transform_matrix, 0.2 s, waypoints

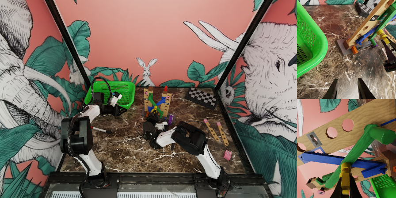R 385 11 138, 97 -25 -1, 9 39 -92, 10. L 398 216 142, 38 -76 -53, -63 -63 45, 32. Camera -122 54 879, 64 0 -77, 1 -100 1
right matrix: -0.232 0.087 0.969 0.385 -0.887 0.389 -0.247 0.011 -0.399 -0.917 -0.013 0.138; gripper: 0.010
left matrix: 0.678 -0.631 0.377 0.398 -0.167 -0.632 -0.757 0.216 0.716 0.450 -0.534 0.142; gripper: 0.032

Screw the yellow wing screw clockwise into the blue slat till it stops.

right matrix: -0.246 0.100 0.964 0.384 -0.880 0.394 -0.265 0.008 -0.407 -0.914 -0.009 0.140; gripper: 0.003
left matrix: 0.676 -0.633 0.377 0.398 -0.168 -0.631 -0.758 0.216 0.718 0.449 -0.533 0.142
